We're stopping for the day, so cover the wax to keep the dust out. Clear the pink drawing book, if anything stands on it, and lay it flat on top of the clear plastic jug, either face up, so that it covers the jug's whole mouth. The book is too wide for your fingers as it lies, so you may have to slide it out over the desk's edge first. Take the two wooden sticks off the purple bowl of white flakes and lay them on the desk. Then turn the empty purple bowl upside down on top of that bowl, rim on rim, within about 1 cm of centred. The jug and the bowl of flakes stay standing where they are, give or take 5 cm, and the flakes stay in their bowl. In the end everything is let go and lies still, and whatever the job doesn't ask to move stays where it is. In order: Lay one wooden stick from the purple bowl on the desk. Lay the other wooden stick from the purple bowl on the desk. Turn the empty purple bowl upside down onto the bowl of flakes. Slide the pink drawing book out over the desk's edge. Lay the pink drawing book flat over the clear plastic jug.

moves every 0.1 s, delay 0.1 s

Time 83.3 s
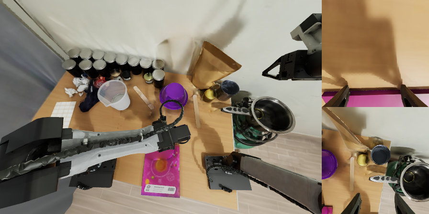C567 R591566307502588548600500497051 L501641260501600502600499492076

L507501477497497499500
L506501479497498499500
L505501480
L504501485
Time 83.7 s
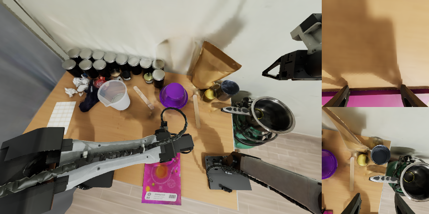C567 R591566307502588548600500497051 L502641254501600502600499493076

L503501490
L502501493
L502501494
L507488496498500497500
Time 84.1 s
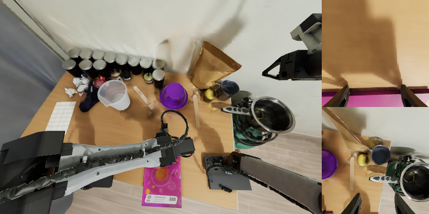C567 R591566307502588548600500497051 L502641252501600502600499494076

L512474497499500495500
L511457503499500495500
L510442510499500494500
L505455508499500496500
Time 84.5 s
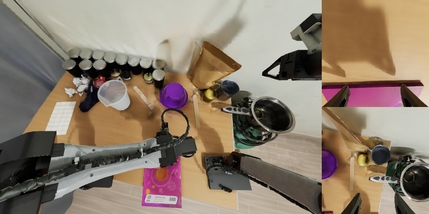C567 R591566307502588548600500497052 L504635252503600502600497494076

L498476505498501500500
L492496499497502504500
L493503497497502505500
L496506498497502504500
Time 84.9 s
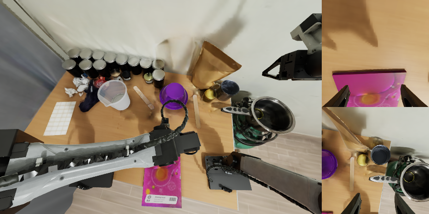C567 R591566307502588548600500497052 L504627254504600502600496496076

L498505498498502503500
L499505498498502502500
L500503499
L500503499
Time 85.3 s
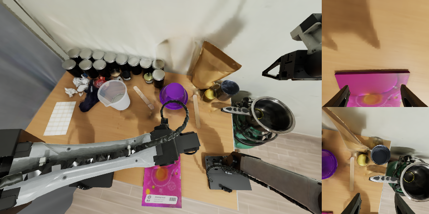C567 R591566307502588548600500497052 L503628254503600501600498495076

L500503499
L500503499
L500503499
L500503499
L501503499
L501502499
hold
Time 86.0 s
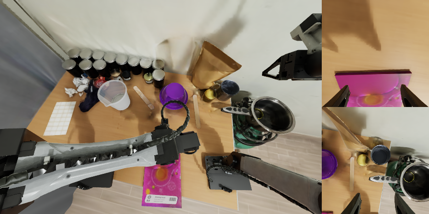C567 R591566307502588548600500497052 L503629254501600500600499494076

L502498500
L502498500
L507490493504506500500
L512482487509512500500
L514482481514517501500
